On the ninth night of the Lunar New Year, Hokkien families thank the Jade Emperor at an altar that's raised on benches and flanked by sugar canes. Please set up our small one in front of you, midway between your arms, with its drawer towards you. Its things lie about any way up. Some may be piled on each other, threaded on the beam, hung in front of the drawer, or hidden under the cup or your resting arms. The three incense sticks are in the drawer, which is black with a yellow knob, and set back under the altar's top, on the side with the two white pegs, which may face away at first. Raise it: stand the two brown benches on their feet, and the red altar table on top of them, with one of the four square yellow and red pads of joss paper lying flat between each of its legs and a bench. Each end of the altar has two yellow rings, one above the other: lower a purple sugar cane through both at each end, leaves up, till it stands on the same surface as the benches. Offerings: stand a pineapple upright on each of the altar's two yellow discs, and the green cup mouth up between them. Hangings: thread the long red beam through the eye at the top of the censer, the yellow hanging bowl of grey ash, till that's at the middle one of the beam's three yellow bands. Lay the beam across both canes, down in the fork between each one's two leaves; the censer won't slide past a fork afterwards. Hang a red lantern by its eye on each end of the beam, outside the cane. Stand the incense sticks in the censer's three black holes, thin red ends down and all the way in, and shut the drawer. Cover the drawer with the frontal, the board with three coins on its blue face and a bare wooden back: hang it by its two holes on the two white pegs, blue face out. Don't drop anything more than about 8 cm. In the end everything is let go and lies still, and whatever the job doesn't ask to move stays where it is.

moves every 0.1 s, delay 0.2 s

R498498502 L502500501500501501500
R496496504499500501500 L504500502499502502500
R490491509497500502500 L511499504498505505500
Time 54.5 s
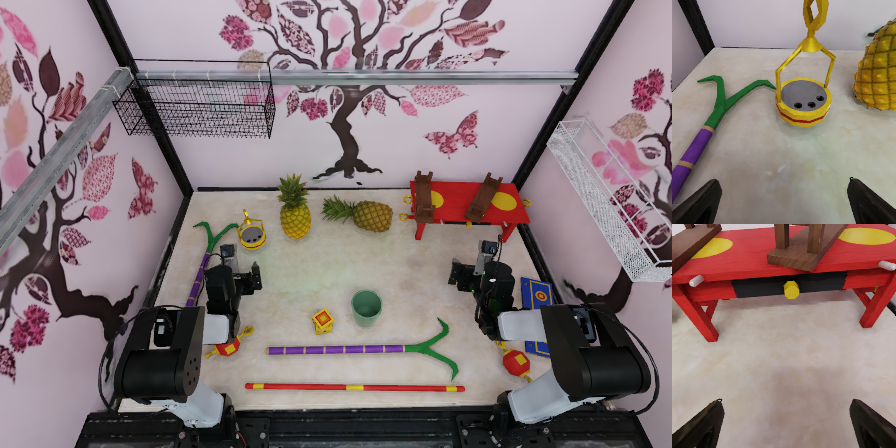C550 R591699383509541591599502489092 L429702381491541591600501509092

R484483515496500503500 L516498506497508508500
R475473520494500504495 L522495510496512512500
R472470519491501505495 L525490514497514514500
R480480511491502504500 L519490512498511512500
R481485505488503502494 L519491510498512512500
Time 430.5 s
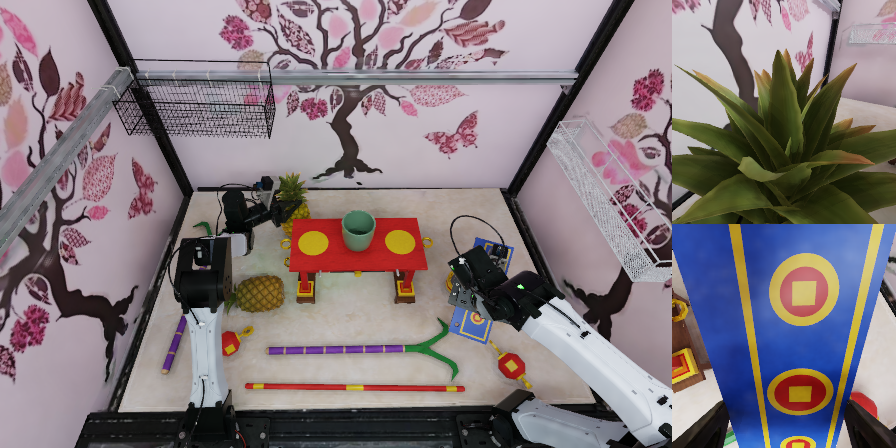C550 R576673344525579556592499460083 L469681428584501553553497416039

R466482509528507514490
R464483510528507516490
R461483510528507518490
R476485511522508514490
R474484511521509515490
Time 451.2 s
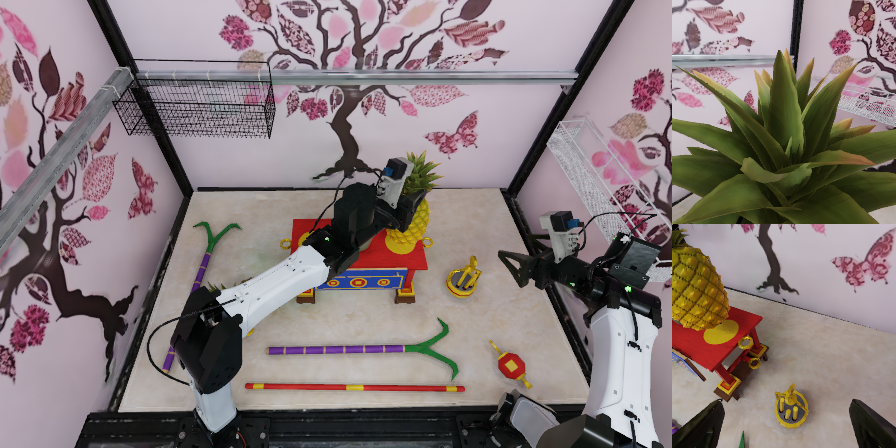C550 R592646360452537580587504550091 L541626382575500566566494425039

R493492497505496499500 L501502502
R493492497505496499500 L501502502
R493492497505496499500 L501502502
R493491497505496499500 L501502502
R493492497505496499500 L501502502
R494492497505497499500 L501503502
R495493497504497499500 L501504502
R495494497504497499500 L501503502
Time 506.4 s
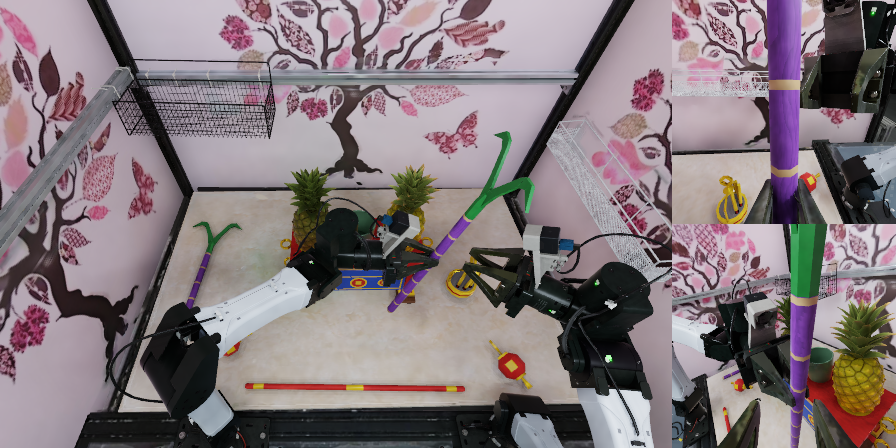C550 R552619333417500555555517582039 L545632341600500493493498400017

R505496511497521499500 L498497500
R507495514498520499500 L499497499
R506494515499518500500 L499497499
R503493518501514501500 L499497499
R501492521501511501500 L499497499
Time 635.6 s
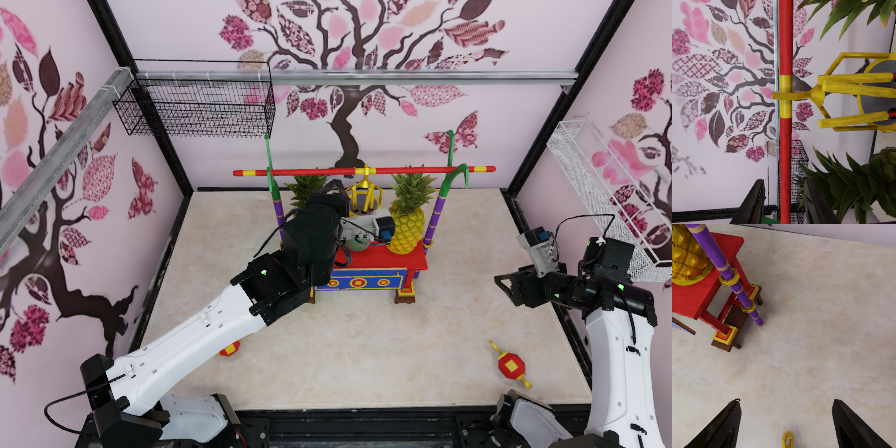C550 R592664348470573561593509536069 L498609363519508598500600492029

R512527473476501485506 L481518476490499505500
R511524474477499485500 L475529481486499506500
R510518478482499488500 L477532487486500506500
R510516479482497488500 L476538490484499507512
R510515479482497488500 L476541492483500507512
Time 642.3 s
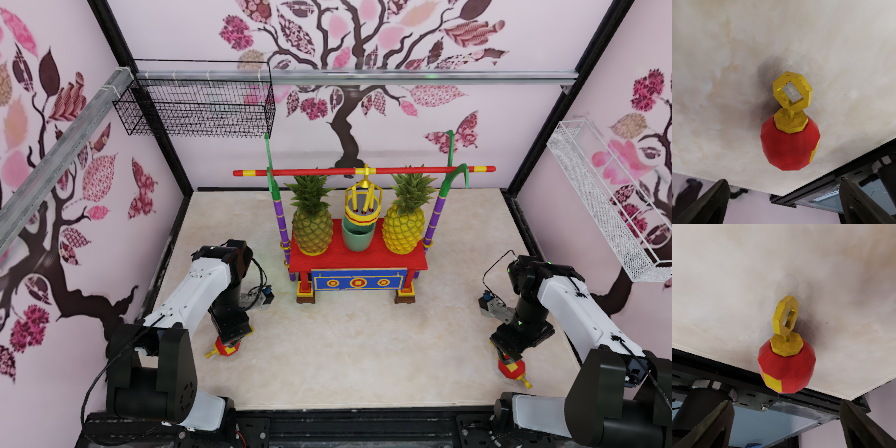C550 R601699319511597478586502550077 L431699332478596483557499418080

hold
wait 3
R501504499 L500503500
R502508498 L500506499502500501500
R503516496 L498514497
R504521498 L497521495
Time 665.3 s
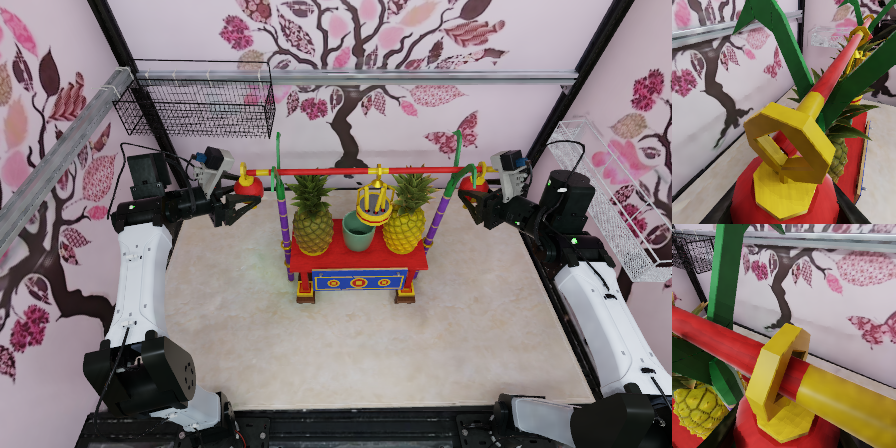C550 R568627384449525582585501553056 L455625379583525551551504414056

L503512502496500500500
L503512502496500500500
L503512502496500500500
L503512502496500500500
L503512502496500500500
L503512502496500500500
L503512502496500500500
L502510502496500500500
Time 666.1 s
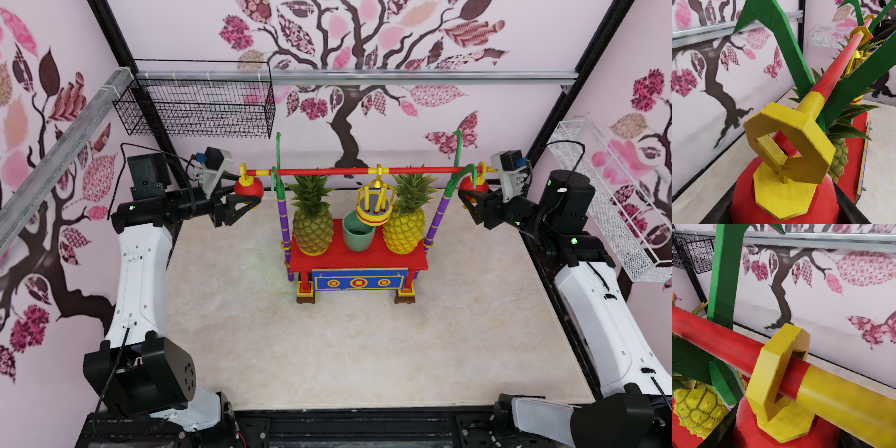C550 R568627384449525582585501553056 L455626379583525551551504414056

L500506502
L499504502
L499504502
L499503502
L499503502
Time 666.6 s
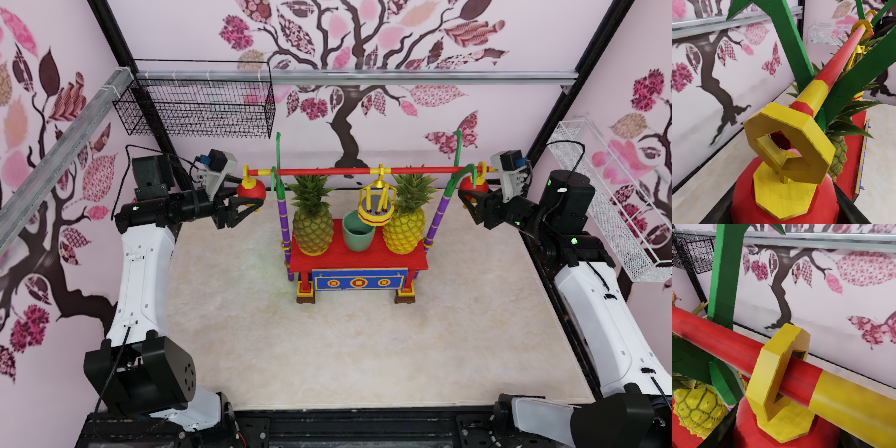C550 R568627384449525582585501553056 L456627379583526550551502414056

L497503502499499500500
L495503503499498500500
L493503503
L491503503499497500500
L492502503
L493502503
L493501503
L493501502
L493501502
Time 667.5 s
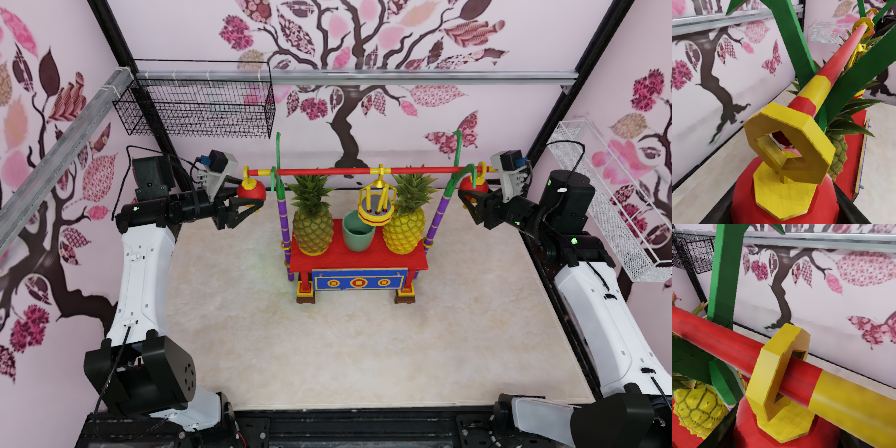C550 R568627384449525582585501553056 L456628379582527550552501414056

L493501502
L493501502
L493501502
L494500502
L496500502
L498500501
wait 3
L499500502
L500500503
L501501503
L501501504
L501501504
L501501503
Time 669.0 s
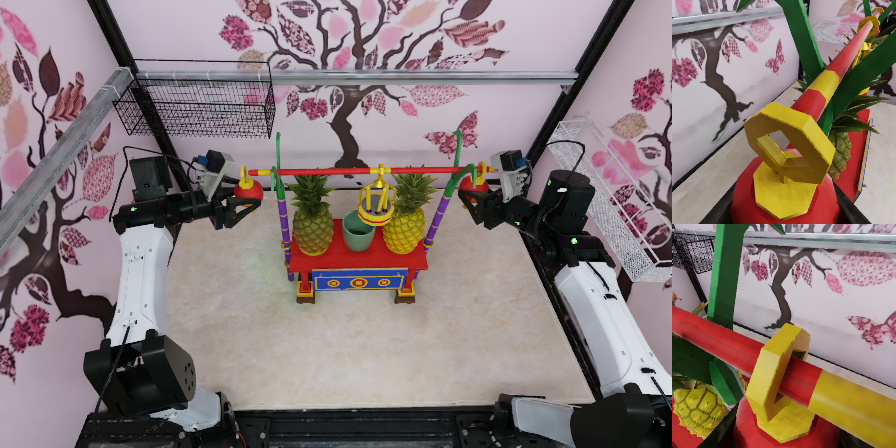C550 R568627384449525582585501553056 L454628380581527552553502415056

L502501503
L502501503
L502501503
L502501503
L502501503
L501501503
L501501502
hold
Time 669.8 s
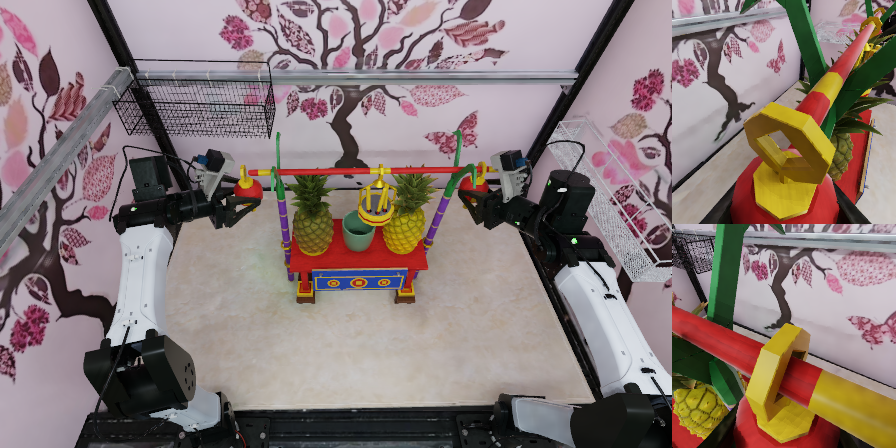C550 R568627384449525582585501553056 L454628380581527552554502416056

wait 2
L502500500
L504500500
L505500500500501500500
L505501499
L505501499500502500500
L505501499
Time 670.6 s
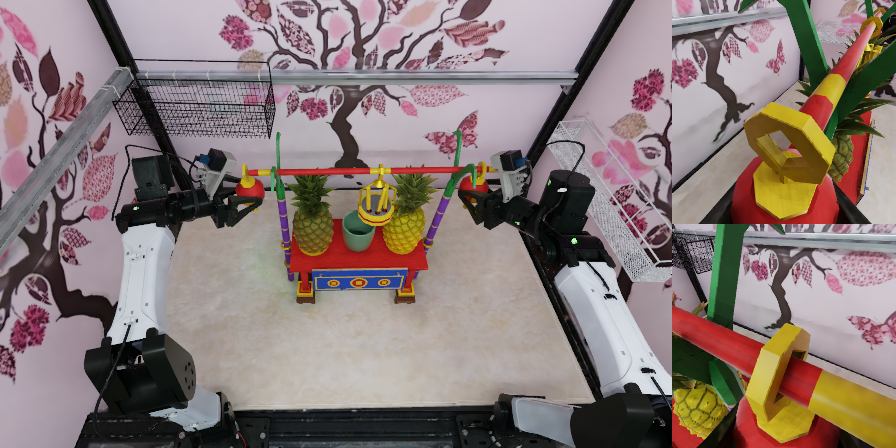C550 R568627384449525582585501553056 L455628381581527552553502415056

L506500499
L506500499500502501500
L506500500
L506500500
L507500500500502501500
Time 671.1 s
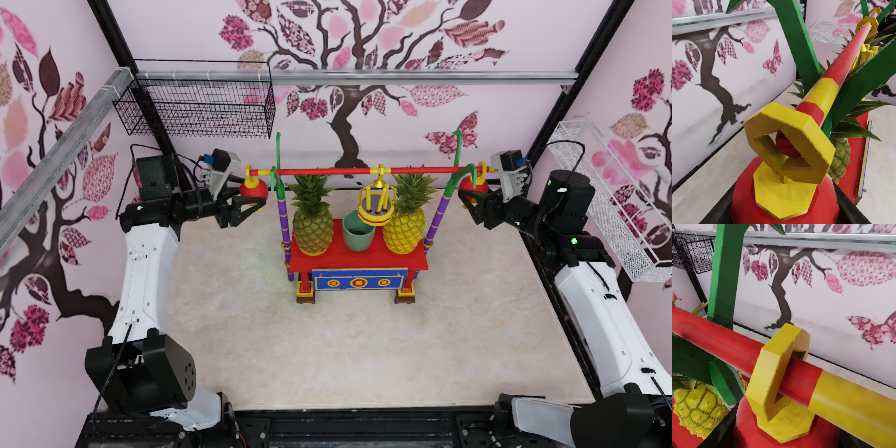C550 R568627384449525582585501553056 L457628380582527550552501414056

L506500500
L505499501
L506499501501502501500
L504499501
L502499501
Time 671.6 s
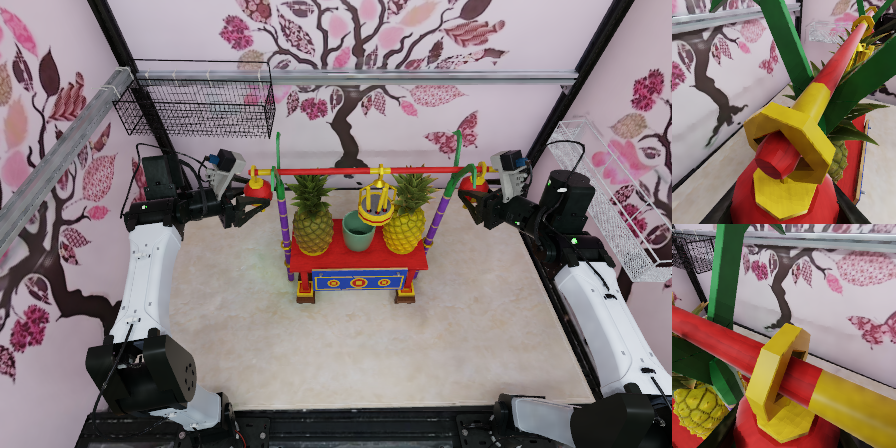C550 R568627384449525582585501553056 L460629380583527548550502413056

hold
hold
hold
hold
hold
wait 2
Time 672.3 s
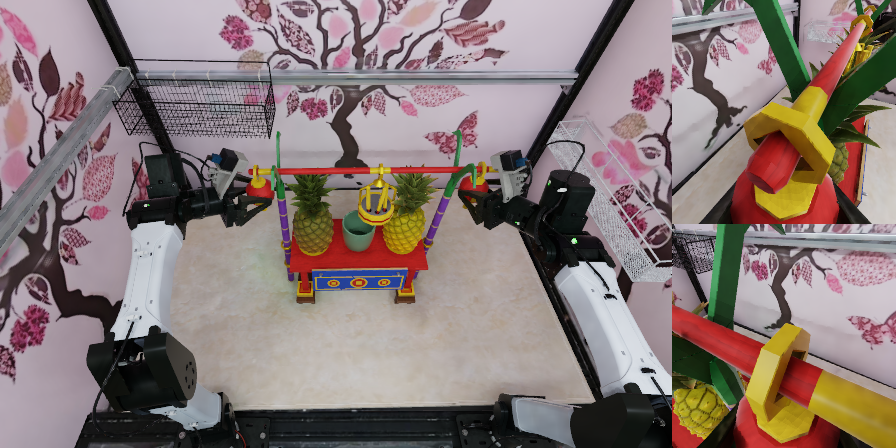C550 R568627384449525582585501553056 L460629381584527548549503413056

R502500500
R505500500500501501500
R508500500
R510500500500502501500
R511500500500503500500
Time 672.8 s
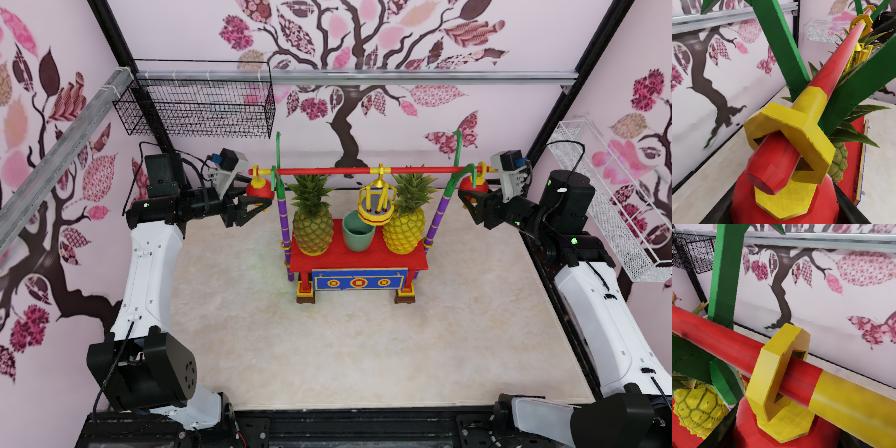C550 R568627384449525582585501553056 L460629381584527548549502413056

R511500500
R512500499500503500500
R514500499500504500500
R513500498500504500500
R513500498500504500500
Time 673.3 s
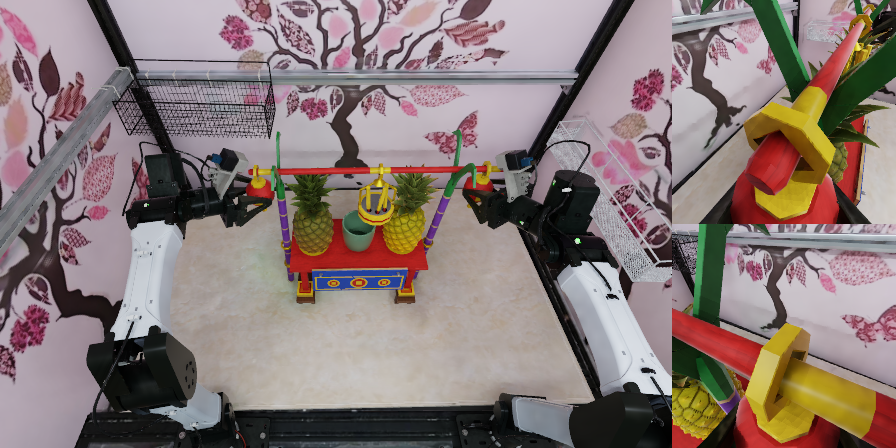C550 R572627385451525584586501550056 L460629381584527548549502413056

R514499498500504500500
R514499498500504500500 L500498500
R511496498501503500500 L500495500502499500500
R507493498502502500500 L499492501503499500500
R504490498503502500500 L499490502505499501500
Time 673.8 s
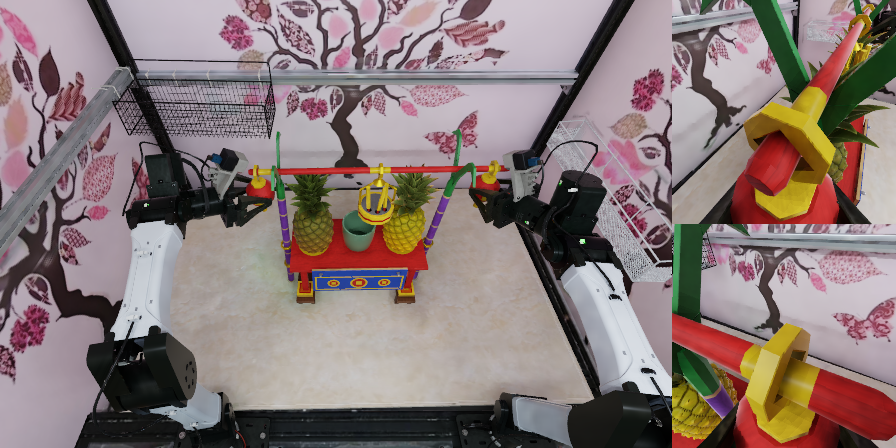C550 R575627385454525585588501547056 L460629380584527548549502413056

R504487499505502500500 L498487502506499501500
R502487499505501500500 L496487502506498500500
R499486499505500500500 L494489502505498500500
R496487499505499500500 L492490501504498500500
R495487499505499500500 L491491500503498500500
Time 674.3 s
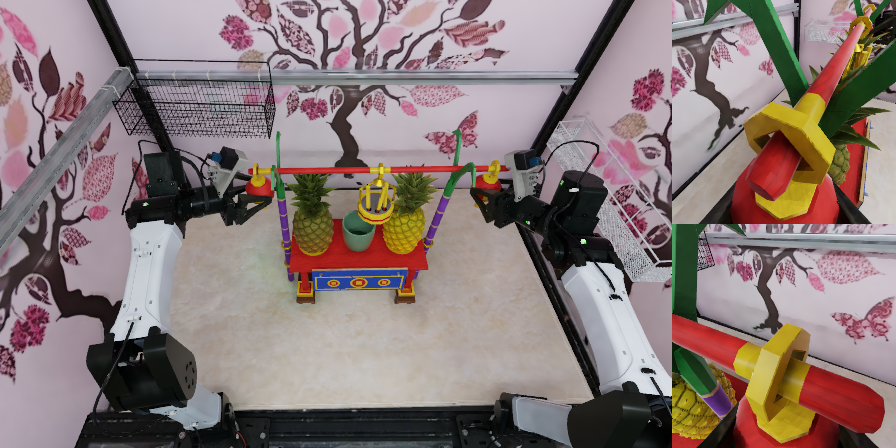C550 R575627385454525585588501547056 L460627381583527549549505413056

R492487498505498500500 L488491500503497499500
R491488498505498500500 L487492499503497499500
R491488499504498500500 L487494499502497499500
R492488499504498500500 L488494498502497499500
R495491499503499500500 L491496496
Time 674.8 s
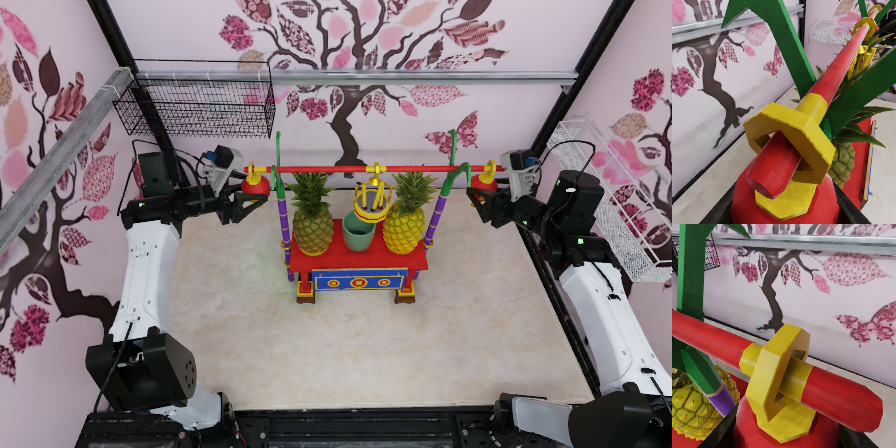C550 R572627385452525584587500550056 L457627382581527551552505415056

R497493499 L493498496500499499500
R498495499502500500500 L495501495499500498500
R499498499501500500500 L497503494498500498500
R500499498500500500500 L497504494
R500501498 L498505494498501498500
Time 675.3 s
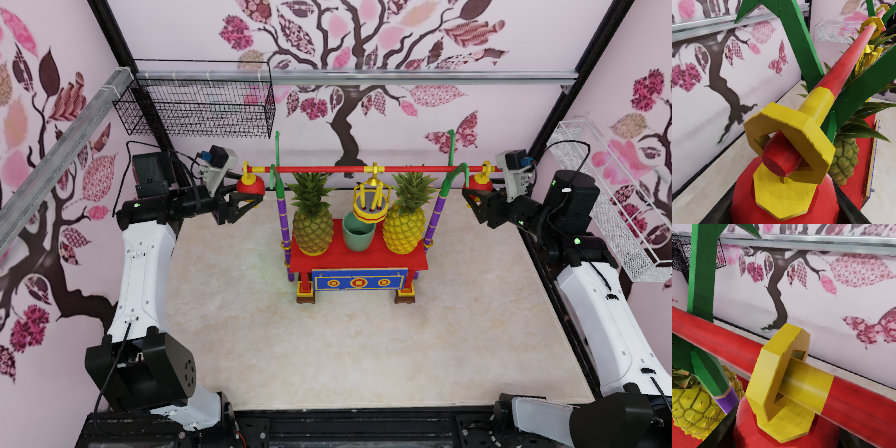C550 R570627384450525583586500551056 L455627382581527553554504416056

R500501498 L498504494
R500501498 L498502494
L498501494
L498501495
L498500495
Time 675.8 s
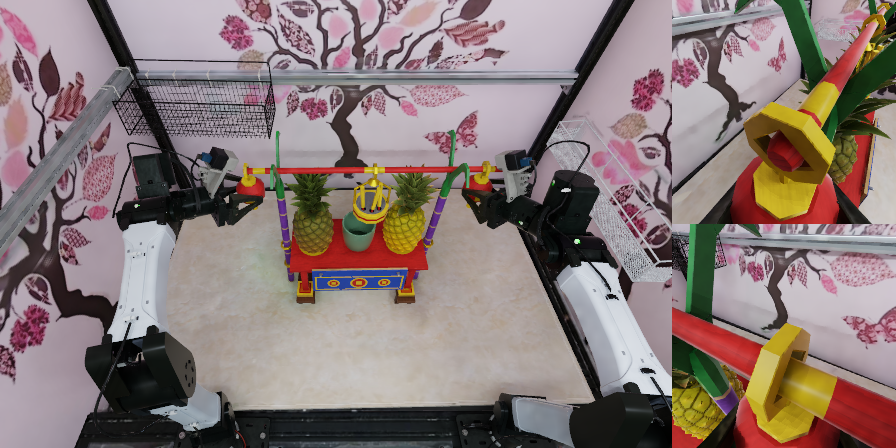C550 R570627384450525583586500551056 L455628382581528552554503416056

R500498498 L498500495
R500498499 L499500495
R501498499 L499500495
L499500495
L499500495
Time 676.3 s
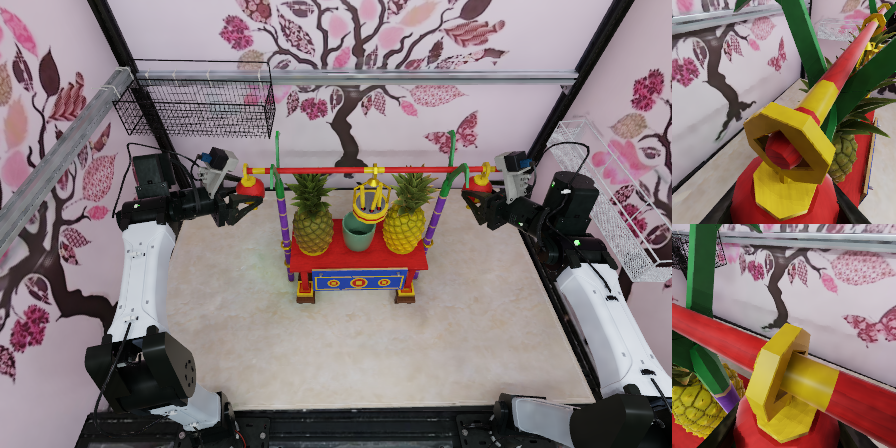C550 R570627384450525583586501551056 L455628381581528552554502416056

L499500495
L499500495
L499499496
L499499497
hold
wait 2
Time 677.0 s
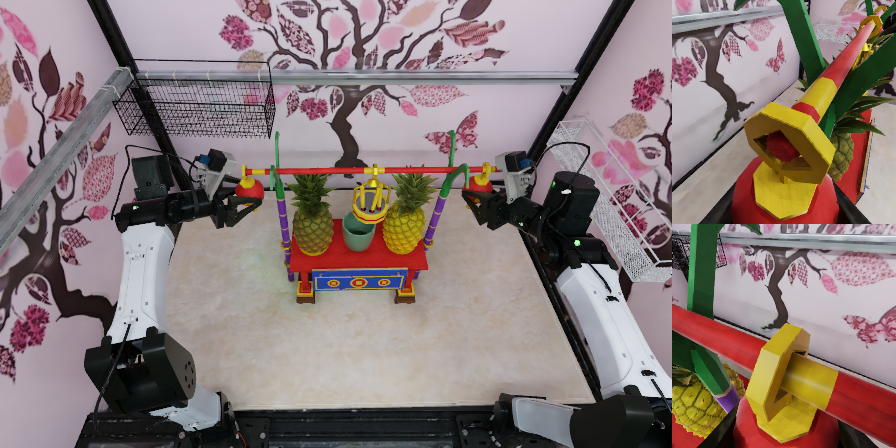C550 R570627384450525583586500551056 L454629380581527551553501415056

hold
hold
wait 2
L501499500
R501499500 L503499500
R502499501 L505499501
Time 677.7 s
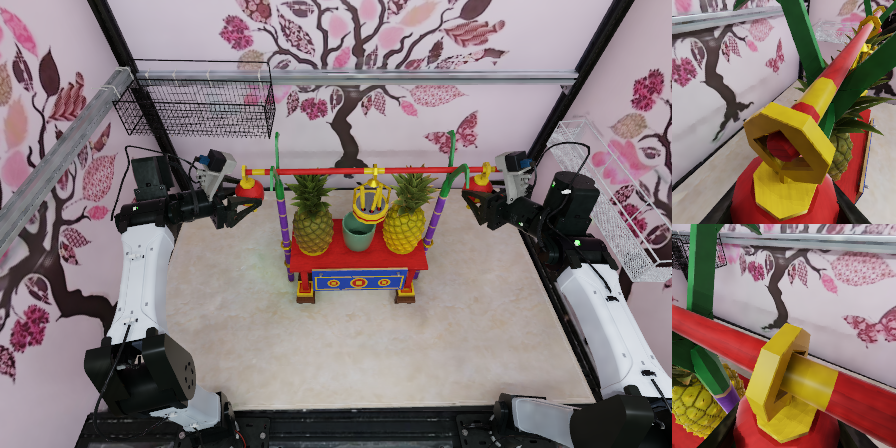C550 R570627384450525583586500551056 L454629380581527551553501415056

R502499501500500500500 L507499501500501500500
R503500501 L508499501500502501500
R504499500499501500500 L509499501
R504499500 L509499502
R504499500 L509499502500502501500
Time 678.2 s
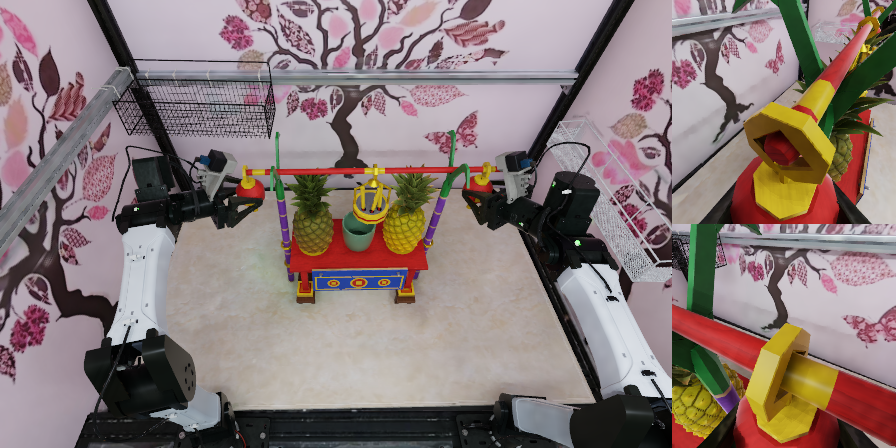C550 R571627384451525583586500551056 L456628380582526551552502415056

R504499500 L508499503
R504499500500501500500 L509498503
R503496500 L507496504502501501500
R502494501502501500500 L504493505503500502500
R502491501 L501491506504499502500
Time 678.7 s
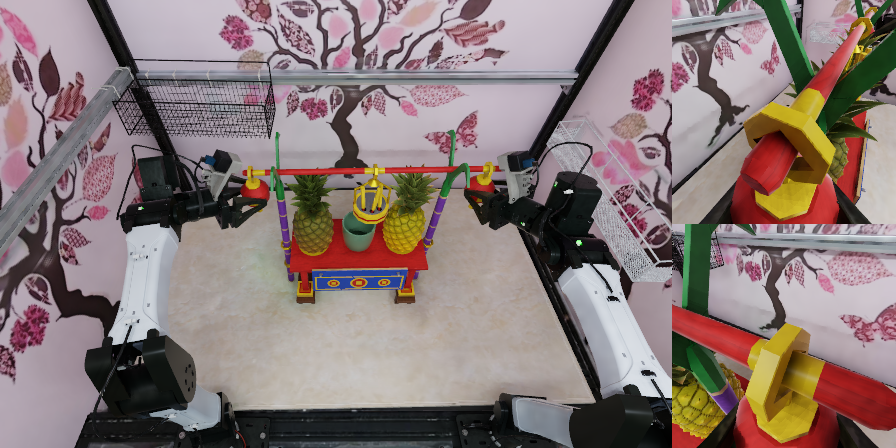C550 R572627384451525584586500550056 L458628380583526549550503413056

R502488502504501500500 L501489506504498502500
R502486502505501500500 L501487507505498502500
R502483503506501500500 L501485507506498502500
R502483503506501500500 L501484506506498502500
R502482503506502500500 L501483506506498502500
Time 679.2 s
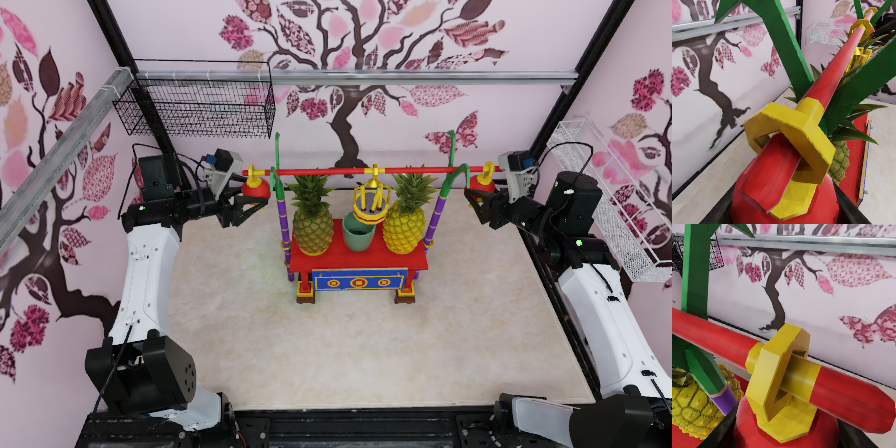C550 R572627384451524584586500550056 L458627380583526550550504414056

R502482503506502500500 L501485505506498502500
R502482503506502500500 L501486505505499502500
R503483503505501500500 L501488504504499502500
R503483502505501500500 L501489504504499502500
R502483502505501500500 L501491504503499502500
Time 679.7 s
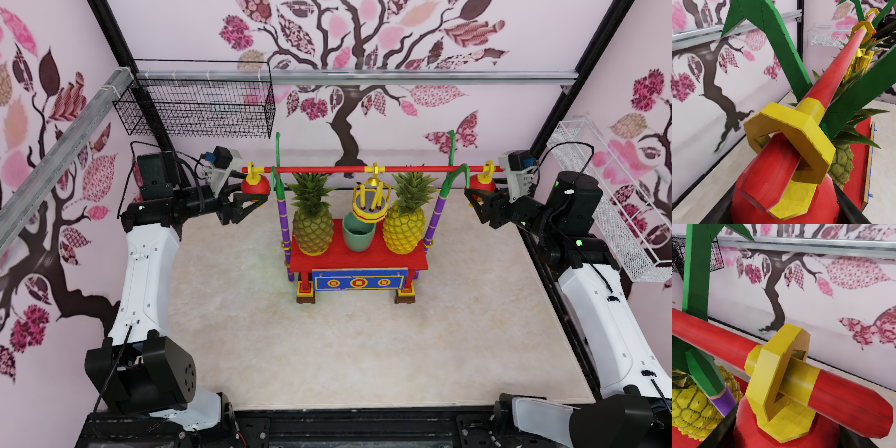C550 R572626384451524584587499550056 L458625381583524551551507414056

R502483503505501500500 L501493504503499502500
R502483503505501500500 L501493504503499502500
R502483503505501500500 L501493504502499502500
R502484503505502500500 L501493504502499502500
R502484502505501500500 L501493504502499502500
R502486502504501500500 L501494504
R502489502504501500500 L501495504
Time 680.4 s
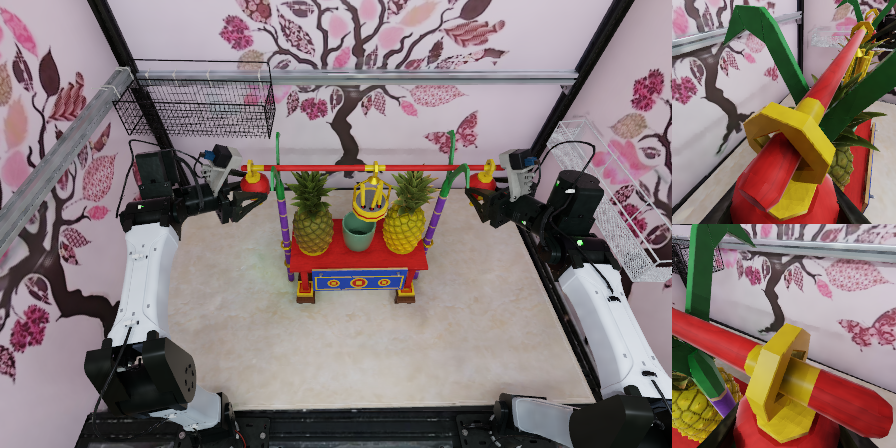C550 R572625384452522585587499550056 L458624381582524551551508414056

R502489502503501500500 L501497504
R502490502503501500500 L501501503
R502490502503501500500 L501503503
R502490502503501500500 L501503503
R502490502503501500500 L501503502
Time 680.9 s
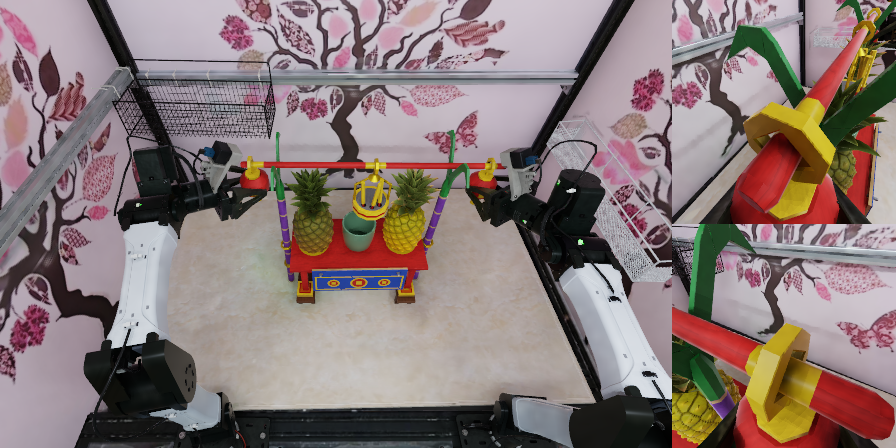C550 R572624384452522585587498550056 L458622381582524553552511415056

R502490502503501500500 L501502502
R502490502503501500500 L501502502
R501490502503501500500 L501502502
R501492502 L501502502
R501495502 L501502502
R501498501 L500502502
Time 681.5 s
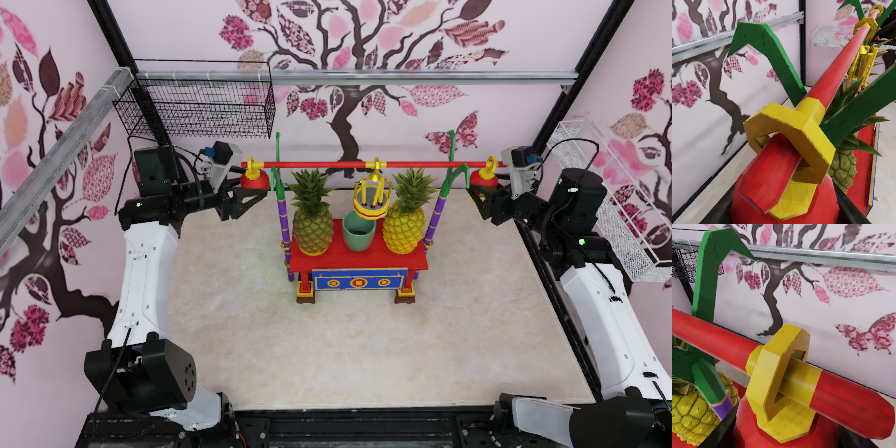C550 R572623385452521585587497549056 L458622381581525552552511415056

R501498501 L500501502
R501498501
R501498501
R501498501
R501498501
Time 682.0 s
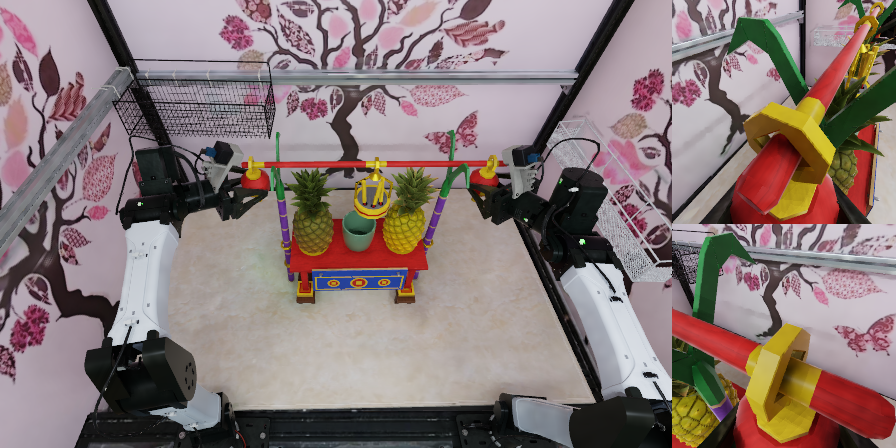C550 R572623385452520585587497549056 L458623382582525552551510415056

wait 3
R498500501 L498501499
R496500500500499500500 L496501499500499499500
R494501500 L494501499
R492502500499498500500 L493502499499498499500
R491502500 L491502498
R489503500499497500500 L490503498
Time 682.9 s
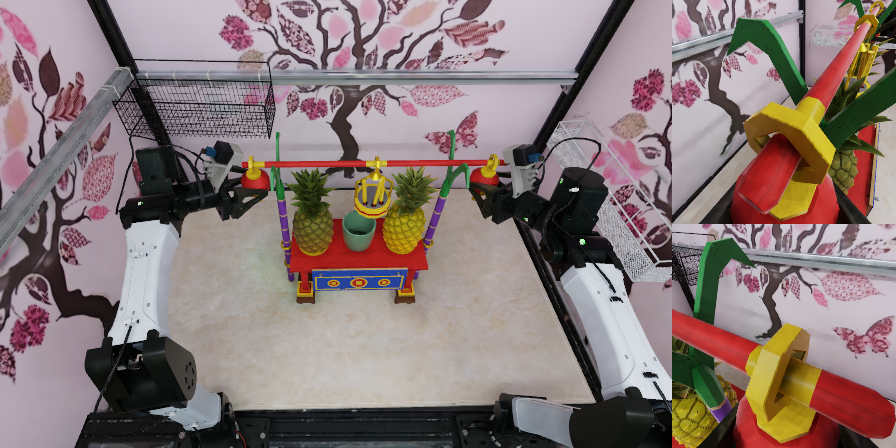C550 R572622385452520586587497549056 L458623382581525552551510415056

R489503500499497500500 L490503497499498499500
R489504500499497500500 L491503497498498498500
R491506501498497500500 L492505496497499498500
R492507501498498500500 L494507495497499498500
R494510500497498500500 L496509494496500498500
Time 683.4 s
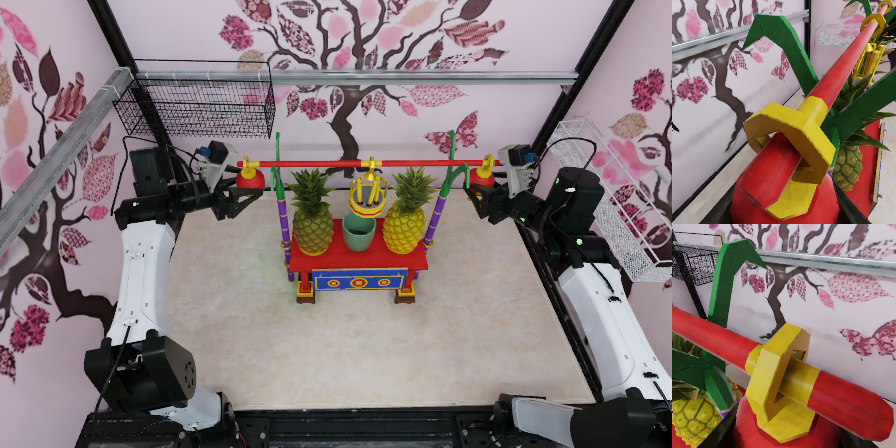C550 R569622384450520584586497552056 L455623383580525555554510416056

R494511500496498500500 L498511494495501498500
R494513499495498500500 L498511493495501497500
R494516499494498500500 L498512493495501497500
R494517499494497500500 L498512494495501497500
R494519498493497500500 L499510493495501497500
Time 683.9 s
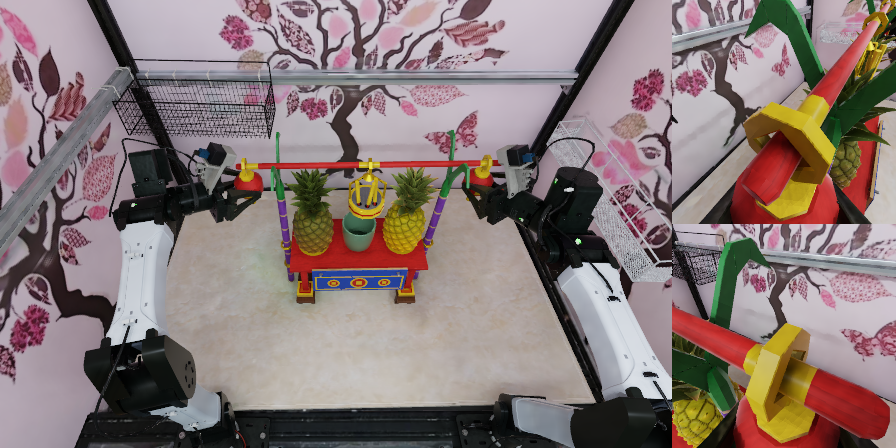C550 R569622384450520584585497552056 L454625382580527554555506416056

R494519498493497500500 L501508494497502498500
R495519498493498500500 L503507494497502498500
R495518498493498500500 L504507495497502498500
R495518498494498500500 L506507495498503498500
R495518499494498500500 L505506495498502498500
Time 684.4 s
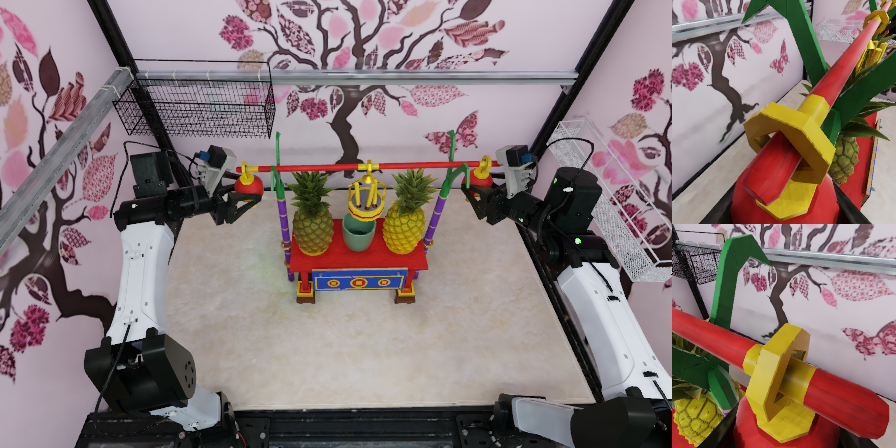C550 R569623384449520584585498552056 L454627382580528554555504416056

R495517499494498500500 L504506495498502498500
R495517499494498500500 L504505495498502498500
R495517499494498500500 L504504495499502498500
R495517499494498500500 L504504495499502498500
R495517499494498500500 L503503495
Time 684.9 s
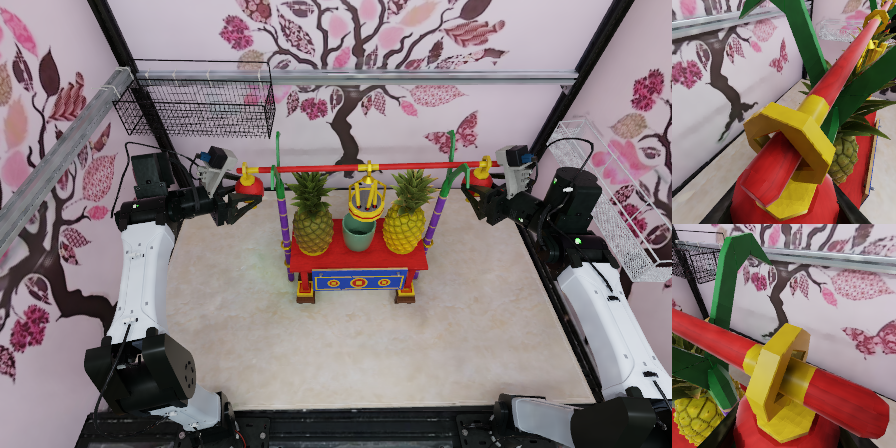C550 R569623384449521584585498552056 L454627381580528553554504416056

R495516499494498500500 L503502496
R496514498495498500500 L503502495
R497510498497498500500 L503502495
R497506498 L503502495
R497505498 L503502495
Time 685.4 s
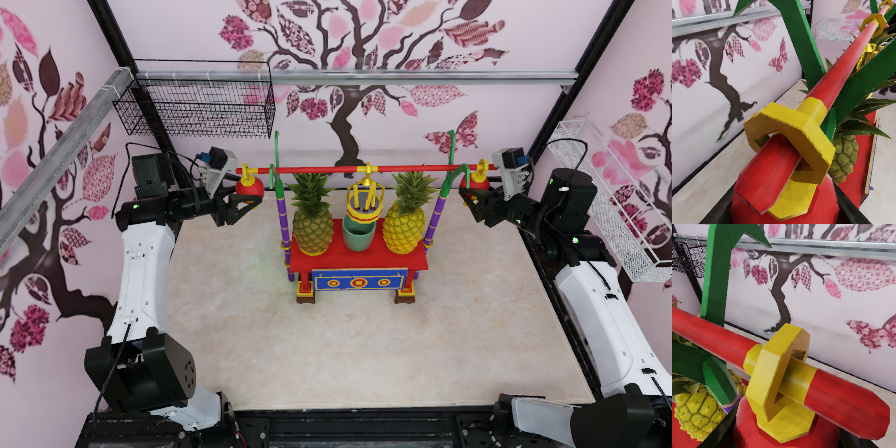C550 R568626384449524582585500553056 L454628381580528553554503416056

R498504499 L503502496
R498504499 L503501496
R498503499 L502499496
R498503499 L502499496
R498503499 L502499497
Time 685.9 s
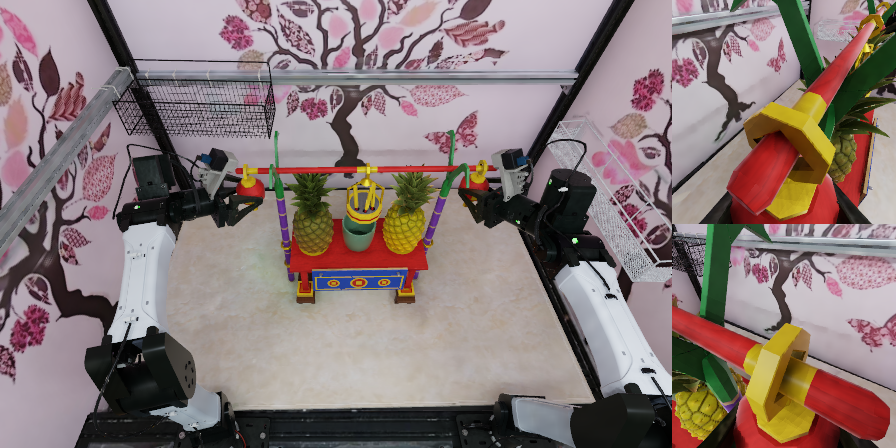C550 R568626384449524582585500553056 L455629381581527552553502416056

R498503499 L502499497
R498503499 L502499497
R498503499 L502500497
R498503499 L501500497
R499503499 L501500497
R499502500 L501499496
L501499496
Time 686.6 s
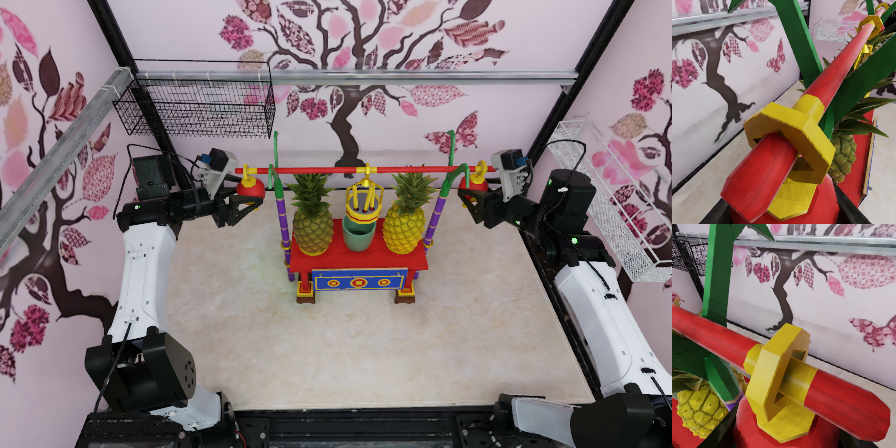C550 R568627384448525582584501554056 L455629381581527552553503415056

L501499497
R500501500500500500523 L501499497499500500529
R500501500500500500523 L501499497499500500529
R500501500500500500514 L501499497499500500517
L501499496
L501499497
